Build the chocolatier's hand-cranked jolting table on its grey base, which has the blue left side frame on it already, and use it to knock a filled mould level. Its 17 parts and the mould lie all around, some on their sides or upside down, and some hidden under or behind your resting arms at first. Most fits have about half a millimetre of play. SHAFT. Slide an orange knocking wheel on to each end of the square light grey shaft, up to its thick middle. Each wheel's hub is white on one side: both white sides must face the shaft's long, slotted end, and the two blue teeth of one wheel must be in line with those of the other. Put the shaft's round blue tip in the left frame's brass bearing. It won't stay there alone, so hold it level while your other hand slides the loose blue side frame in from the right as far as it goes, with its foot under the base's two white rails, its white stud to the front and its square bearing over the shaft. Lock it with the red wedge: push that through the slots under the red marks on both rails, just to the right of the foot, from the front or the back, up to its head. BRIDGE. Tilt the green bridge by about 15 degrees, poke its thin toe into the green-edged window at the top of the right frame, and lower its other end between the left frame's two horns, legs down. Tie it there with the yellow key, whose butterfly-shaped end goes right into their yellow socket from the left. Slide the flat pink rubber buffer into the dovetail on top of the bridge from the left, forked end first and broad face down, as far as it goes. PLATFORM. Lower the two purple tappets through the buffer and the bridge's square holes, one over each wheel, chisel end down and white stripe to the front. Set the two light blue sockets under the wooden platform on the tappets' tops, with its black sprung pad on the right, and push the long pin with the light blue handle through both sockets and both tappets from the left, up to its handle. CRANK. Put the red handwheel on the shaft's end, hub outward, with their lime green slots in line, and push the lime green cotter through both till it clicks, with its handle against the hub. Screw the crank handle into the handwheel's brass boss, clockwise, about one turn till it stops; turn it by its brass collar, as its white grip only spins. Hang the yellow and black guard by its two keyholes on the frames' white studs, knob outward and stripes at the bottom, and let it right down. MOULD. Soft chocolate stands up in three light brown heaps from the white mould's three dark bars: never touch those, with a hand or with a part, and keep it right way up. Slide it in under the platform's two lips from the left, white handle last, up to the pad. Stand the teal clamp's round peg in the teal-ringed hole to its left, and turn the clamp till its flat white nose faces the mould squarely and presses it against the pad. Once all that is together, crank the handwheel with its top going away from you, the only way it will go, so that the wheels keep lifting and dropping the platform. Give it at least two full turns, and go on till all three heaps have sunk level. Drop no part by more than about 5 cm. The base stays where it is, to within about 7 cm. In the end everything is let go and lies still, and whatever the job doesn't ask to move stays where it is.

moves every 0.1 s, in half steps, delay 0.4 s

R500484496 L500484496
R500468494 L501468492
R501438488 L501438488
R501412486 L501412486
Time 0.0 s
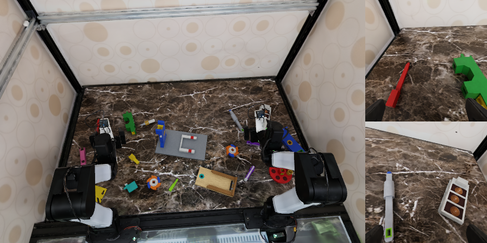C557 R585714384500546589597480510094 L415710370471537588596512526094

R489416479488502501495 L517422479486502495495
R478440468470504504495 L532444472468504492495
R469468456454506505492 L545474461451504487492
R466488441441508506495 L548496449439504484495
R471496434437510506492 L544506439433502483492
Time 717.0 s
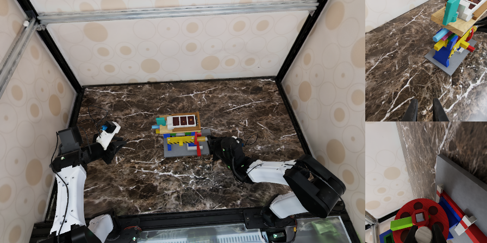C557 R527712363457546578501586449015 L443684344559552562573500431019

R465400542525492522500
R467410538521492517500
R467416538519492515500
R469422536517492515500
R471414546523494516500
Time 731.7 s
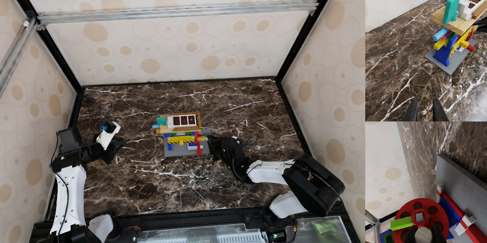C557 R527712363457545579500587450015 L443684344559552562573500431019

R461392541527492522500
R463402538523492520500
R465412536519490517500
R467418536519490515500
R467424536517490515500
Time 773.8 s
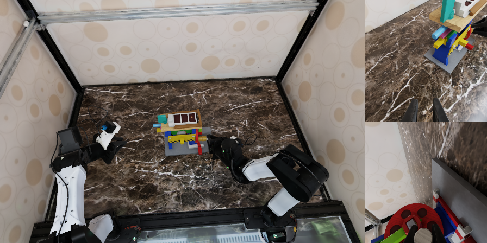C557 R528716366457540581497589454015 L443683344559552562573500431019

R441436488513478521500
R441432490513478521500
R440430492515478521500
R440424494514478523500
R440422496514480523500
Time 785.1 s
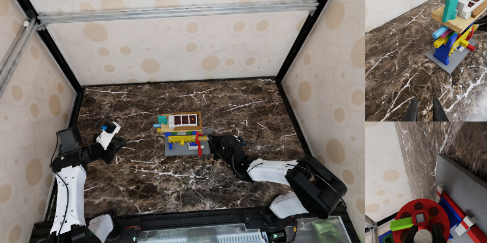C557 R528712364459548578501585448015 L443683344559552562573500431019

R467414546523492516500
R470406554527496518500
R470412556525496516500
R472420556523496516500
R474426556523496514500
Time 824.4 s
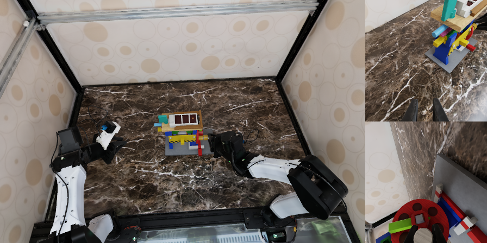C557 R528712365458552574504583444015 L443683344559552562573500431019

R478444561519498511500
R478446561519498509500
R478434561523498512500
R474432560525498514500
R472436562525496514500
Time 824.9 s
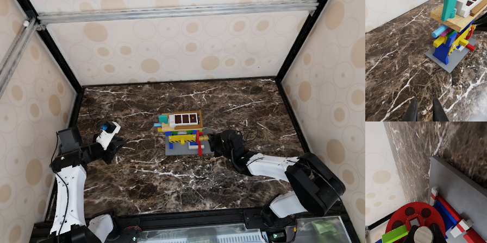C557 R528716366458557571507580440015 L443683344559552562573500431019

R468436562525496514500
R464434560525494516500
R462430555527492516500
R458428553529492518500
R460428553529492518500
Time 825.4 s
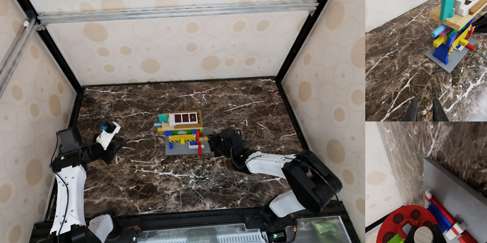C557 R528717367457558569507578438015 L443683344559552562573500431019

R460428551527492518500
R460428551527492518500
R460428549527492516500
R462428551527494516500
R462428550527494516500
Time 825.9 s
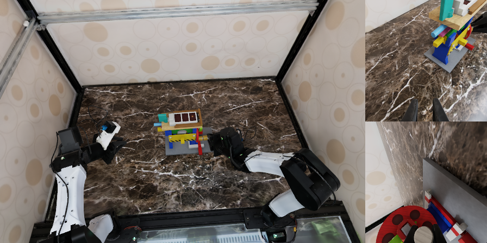C557 R528717367457558569507579439015 L443683344559552562573500431019

R460426551527492516500
R460428549527492518500
R457482509527490518500
R456536469527490520500
R458528471525490520500
R458520473513486515500
R456514471497480508500
R454512469494478506500
R450502468495476508500
R446492468497474510500
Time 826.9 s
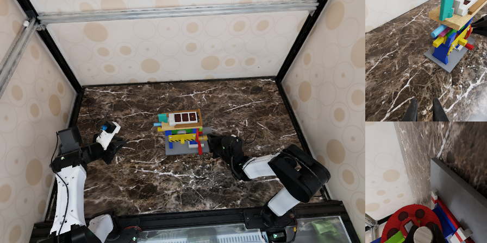C557 R528717367457542580499588453015 L443683344559552562573500431019

R444482470499474512500
R442472472501474514500
R442466474503474514500
R441458478507474515500
R441454480509476517500
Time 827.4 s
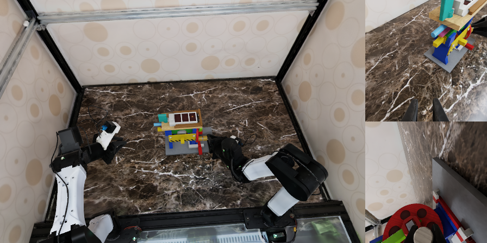C557 R528717367457540581497589454015 L443683344559552562573500431019

R441448482509476517500
R441444484511476519500
R441440486511476519500
R441436488513476519500
R441430490515478521500
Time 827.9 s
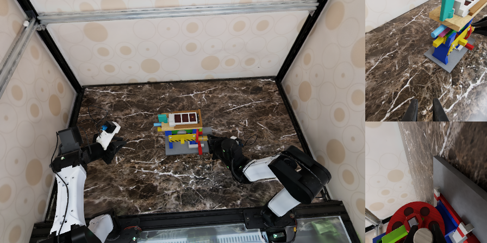C557 R528715366458540581496589454015 L443683344559552562573500431019

R440426492515478521500
R440422494517478521500
R440420496517478521500
R442420496517478521500
R444428494513480519500
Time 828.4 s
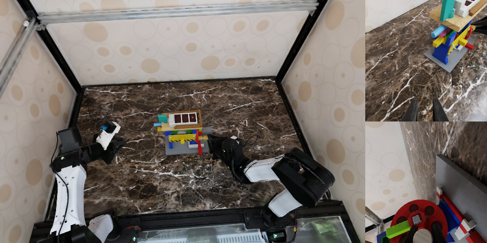C557 R528714365458540581496589454015 L443683344559552562573500431019

R448434492511480517500
R455452487505480512500
R461472483499480508500
R465490478494480502500
R472510474490480497500
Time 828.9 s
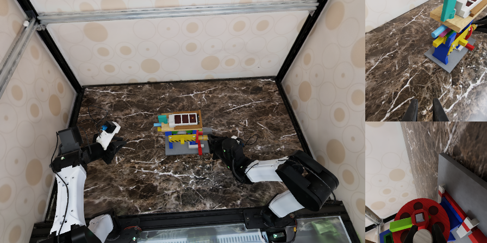C557 R528712365458541581497589454015 L443683344559552562573500431019

R472508476492482497500
R471506480494482500500
R471504482494482500500
R471502482494482500500
R471502482494482500500
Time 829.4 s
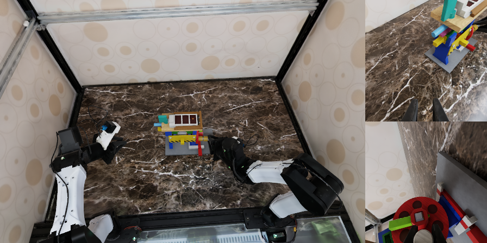C557 R528713363457544579499587451015 L443683344559552562573500431019

R471502482494482500500
R471502482496482502500
R471502482496482502500
R469502482496482502500
R465478490502484506500
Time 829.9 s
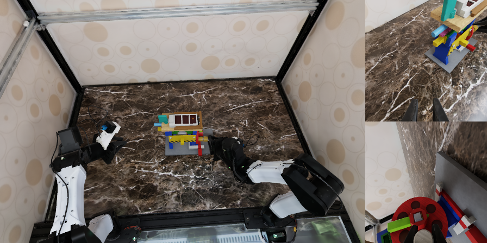C557 R528713363457544579499587451015 L443683344559552562573500431019

R460456499509484513500
R453426511517486519500
R446400522526488526500
R448396524526488526500
R450394527526488524500
R452392529524490524500
R454388531526490524500
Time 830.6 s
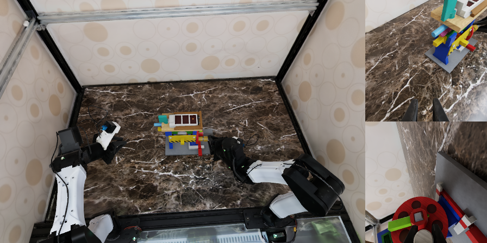C557 R528712363458544579499587451015 L443683344559552562573500431019

R455388535526490524500
R457386537526490524500
R459388541526490524500
R459390541527490522500
R461400537525490520500
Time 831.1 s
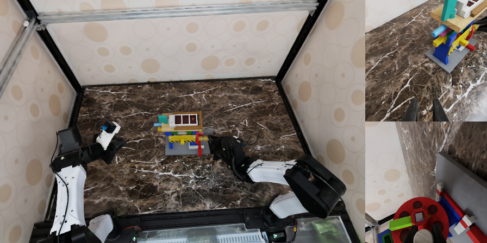C557 R528712363458546578500586449015 L443683344559552562573500431019

R464412534521488517500
R464416534519488517500
R465420536519490515500
R467414546523492516500
R470406556527496518500
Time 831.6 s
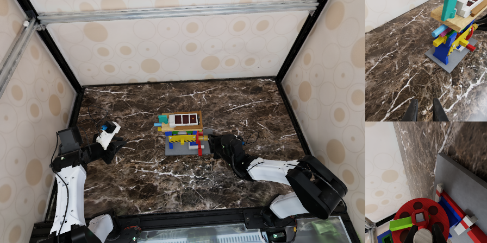C557 R528712364459549577502585447015 L443683344559552562573500431019

R472412556525496516500
R472420556523496516500
R472426556523496514500
R474430558521498514500
R476436556521498512500
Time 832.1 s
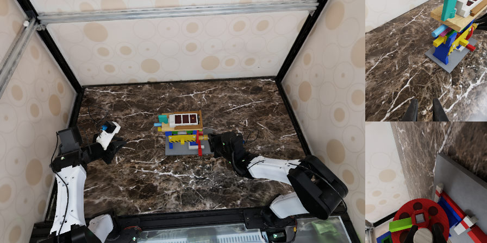C557 R528712365458551575503583445015 L443683344559552562573500431019

R478442559519498511500
R478450559519498509500
R478452559519498509500
R478442559521498512500
R474434560523498514500
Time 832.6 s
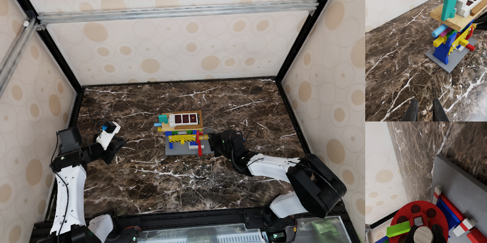C557 R528713366458554573505581442015 L443683344559552562573500431019

R472436560523496514500
R468436560523496514500
R464434558525494516500
R462430555527492516500
R458428553527492518500
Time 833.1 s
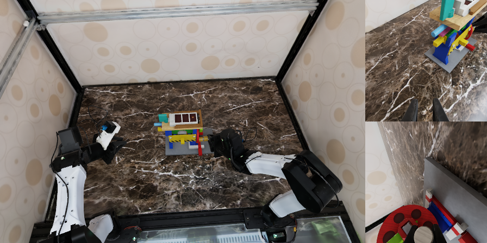C557 R528717366457558570507579439015 L443683344559552562573500431019

R458428551527492518500
R460428551527492518500
R460428551527492516500
R460428551527492516500
R460428551527494516500
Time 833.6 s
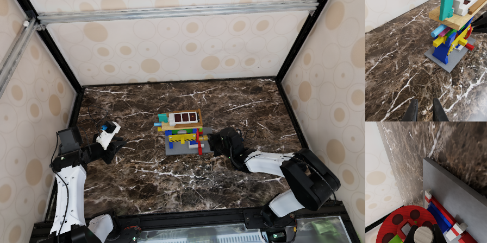C557 R528717367457558569507579439015 L443683344559552562573500431019

R460428551527494516500
R460428551527492516500
R460428549527492518500
R457482509527490518500
R456536469527490520500
R458528471525490520500
R458520473513486513500
R456514473500480506500
R454512469494476506500
R450500468495476508500
R446490470497474510500
R444480470501474510500
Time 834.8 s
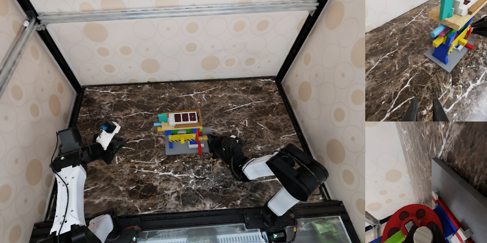C557 R528717367457541580498589454015 L443683344559552562573500431019

R442472474503474512500
R444466476505474512500
R441460478507474515500
R441454480507474515500
R441448482509476517500
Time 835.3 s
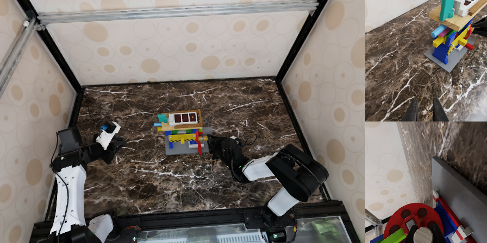C557 R528716366457540581497589454015 L443683344559552562573500431019

R441446484509476517500
R441444486511476517500
R441440488511476519500
R440434492513478519500
R440428494515478521500
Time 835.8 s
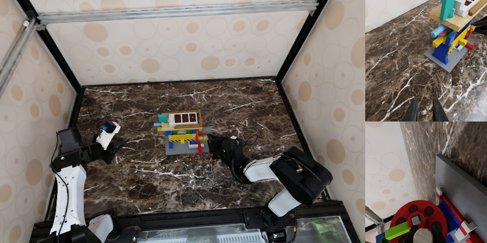C557 R528714366457539581496589455015 L443683344559552562573500431019

R440422496517478521500
R440420496517480521500
R442418496517480521500
R444426494515480519500
R448434492511480517500
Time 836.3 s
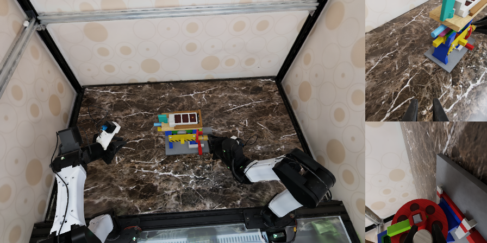C557 R528713365458540581496589454015 L443683344559552562573500431019

R455452489505480512500
R461470483499480508500
R465490480496480504500
R472508474490480497500
R472506476492482497500
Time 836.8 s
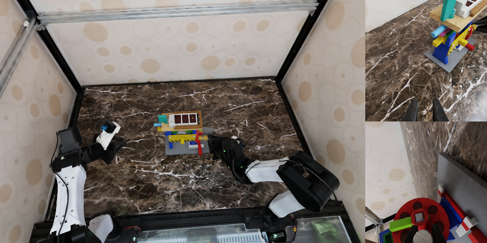C557 R528712364458542580497588453015 L443683344559552562573500431019

R471506478492482499500
R471504480494482500500
R469504482494482500500
R469504482494482500500
R469504482494482500500
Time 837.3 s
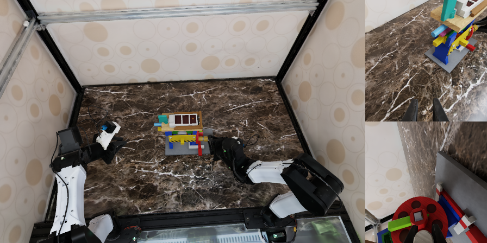C557 R528713363457544579499587451015 L443683344559552562573500431019

R471504482494482500500
R469504482494482500500
R465478492502484506500
R460454499509484513500
R453426511517486519500
R446398522526486526500
R448396524526488526500
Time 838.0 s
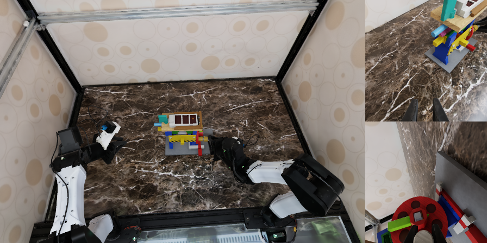C557 R528713363458544579499587451015 L443683344559552562573500431019

R450394527526488524500
R452392529524488524500
R456388533524490524500
R455388535526490524500
R457388537526490524500
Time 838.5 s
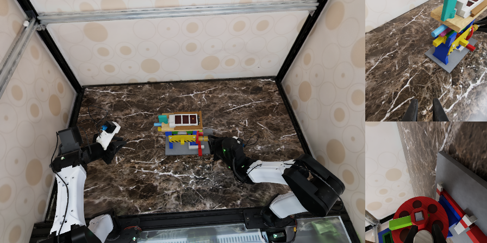C557 R528712363458544579499587451015 L443683344559552562573500431019

R459390539526490524500
R459392541527490522500
R461404535523488520500
R462416531519488515500
R464418534519488515500
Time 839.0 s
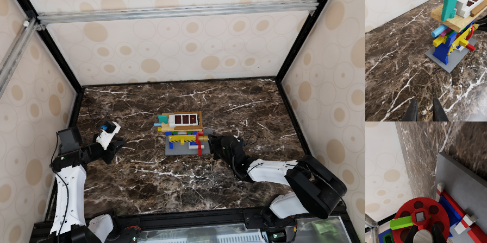C557 R528712364459547578500586449015 L443683344559552562573500431019

R465422536519490515500
R467414546523492516500
R470408554525496518500
R470414556525496516500
R472422554523496516500
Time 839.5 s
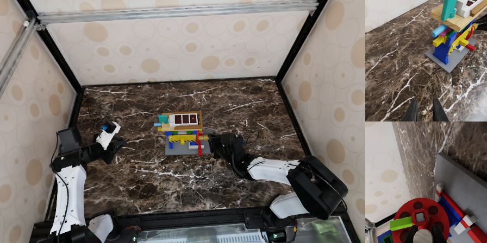C557 R528712364458550576502584446015 L443683344559552562573500431019

R474428556523496514500
R474430556521496514500
R476436556519498511500
R478444555519498509500
R478450557517498509500
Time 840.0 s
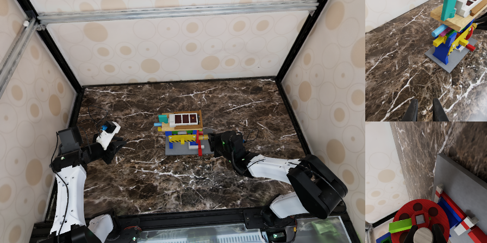C557 R528712366458552574504583444015 L443683344559552562573500431019

R478454559517498509500
R478444559521498512500
R474434560523498514500
R472436560523496514500
R468436560525494516500
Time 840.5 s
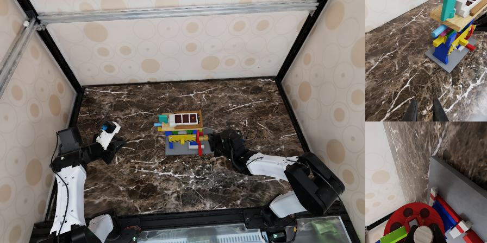C557 R528716366458557571507580440015 L443683344559552562573500431019

R464434558525494516500
R462430555527492516500
R458428553527492518500
R458428553527492518500
R458426551527492518500
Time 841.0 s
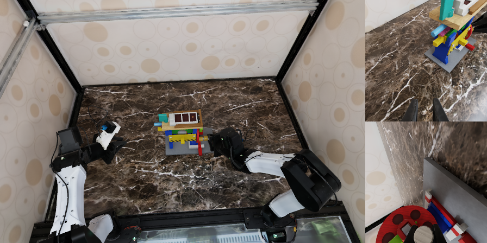C557 R528717367457558569507579439015 L443683344559552562573500431019

R460426551527492516500
R460426551527492516500
R460426551527494516500
R460426551527494516500
R460426551527494518500
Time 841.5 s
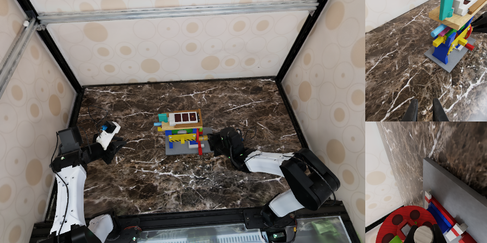C557 R528717367457558569507579439015 L443683344559552562573500431019

R460426549527492518500
R457482509527490518500
R454536469527488520500
R456528471525488520500
R456518473513484515500
R454514473499480508500
R454512471494478506500
R450502470496476506500
R446492470497474508500
R444482470501474510500
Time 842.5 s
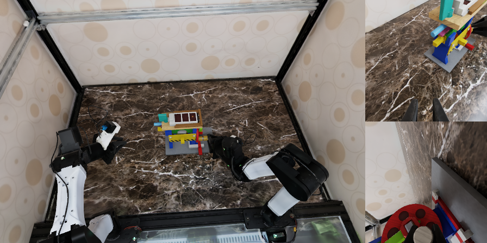C557 R528717367456541580498588453015 L443683344559552562573500431019

R442472472503474512500
R442464476505474512500
R441460478507474515500
R441454482509474515500
R441450482509476515500
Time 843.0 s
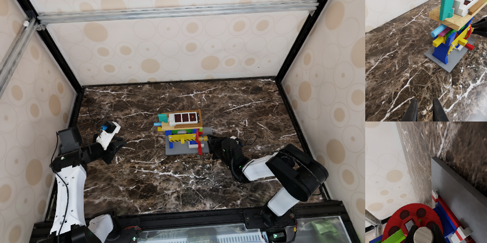C557 R528717366457541581496588454015 L443683344559552562573500431019

R441446484511476517500
R441442486511476517500
R441438490513476517500
R440432492515478519500
R440428494515478519500
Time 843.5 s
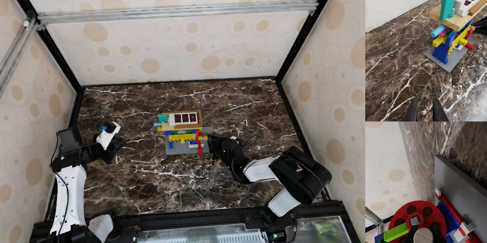C557 R528715366458540581496589454015 L443683344559552562573500431019

R440424496517478521500
R440422498517478521500
R440420498517478521500
R444428496513478519500
R446434492511480517500
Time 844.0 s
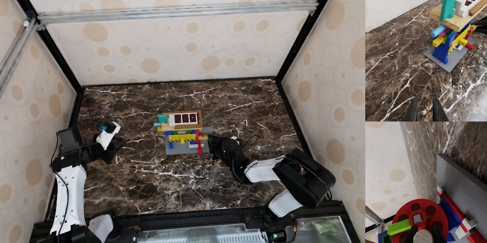C557 R528713365458540581496589454015 L443683344559552562573500431019

R453452487505480512500
R459470481502480506500
R465488478496478502500
R470508472490478497500
R470508474490480497500
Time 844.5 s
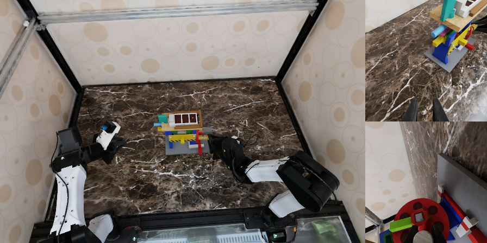C557 R528712365458541581497588453015 L443683344559552562573500431019

R467506478492480499500
R467506480494480500500
R467506480494480500500
R467504480494480500500
R467506480494480500500
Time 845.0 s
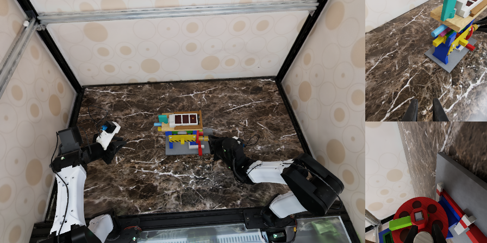C557 R528712363458544580498587451015 L443683344559552562573500431019

R467504480494480500500
R467504480494480500500
R461478489502482506500
R456450499509482513500
R451424511517484519500
R444398522526486526500
R446396524526486526500
R448392526526486524500
R450390529526488524500
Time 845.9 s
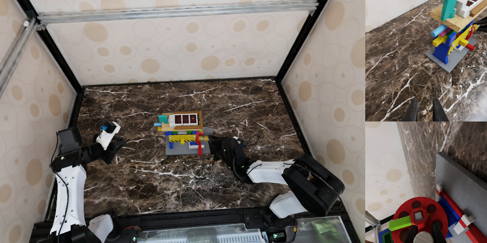C557 R528712363458544579499587451015 L443683344559552562573500431019

R452388531526488524500
R453388535526488524500
R455388537526488524500
R457390539527488522500
R457392539527488522500
